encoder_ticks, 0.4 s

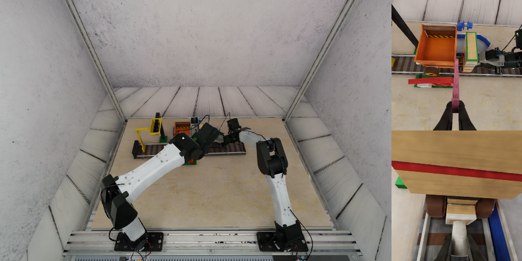R joints 17 142 109 -29 -52 -69, 489 -26 39, 5 83 -55, 99 5 16, 17. L joints -49 95 96 -58 -34 -42, 335 64 269, 72 4 -70, 6 -100 1, 8. Camera -125 54 880, 66 1 -75, 0 -100 -1
2236,3668,3283,1715,1457,1268,17,1496,3127,3136,1386,1659,1568,8

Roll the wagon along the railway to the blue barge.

2234,3667,3286,1714,1455,1264,10,1531,3166,3087,1486,1685,1613,0
